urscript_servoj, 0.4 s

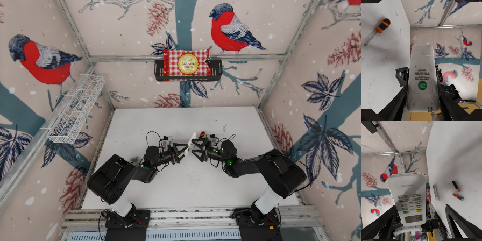R joints 31 97 29 61 -33 90, 307 -17 148, 43 90 -10, -11 -6 -99, 90. L joints -30 95 23 70 37 -90, 283 25 165, 39 -92 -2, 2 -2 100, 54. Camera -117 55 875, 64 -1 -77, -1 -100 0
servoj([0.5360, 1.7016, 0.5014, 1.0705, -0.5829, 1.5683]) # right
rq_move(9) # right
servoj([-0.5267, 1.6556, 0.4092, 1.2217, 0.6451, -1.5773]) # left
rq_move(106) # left

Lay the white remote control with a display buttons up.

servoj([0.5536, 1.7443, 0.5425, 1.1809, -0.5472, 1.5601]) # right
rq_move(8) # right
servoj([-0.5239, 1.6556, 0.4106, 1.2259, 0.6510, -1.5784]) # left
rq_move(146) # left
